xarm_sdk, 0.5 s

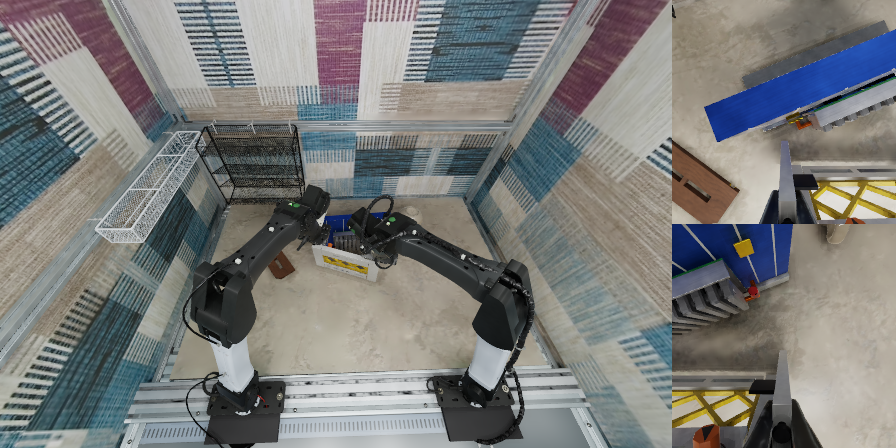R 349 -86 158, 39 -16 -91, -33 -94 2, 10. L 421 112 161, 40 -13 -91, -33 -94 -1, 10. Camera -46 56 799, 63 -1 -77, -3 -100 -1
right.set_servo_cartesian([349.2, -86.2, 157.6, 178.6, -25.0, -18.8])
right.set_gripper_position(92)
left.set_servo_cartesian([420.6, 112.1, 161.2, -179.7, -24.7, -19.4])
left.set_gripper_position(92)

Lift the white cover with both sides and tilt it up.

right.set_servo_cartesian([351.1, -74.3, 162.3, 181.7, -22.7, -19.0])
right.set_gripper_position(55)
left.set_servo_cartesian([414.2, 110.1, 160.5, -181.3, -22.4, -19.2])
left.set_gripper_position(59)
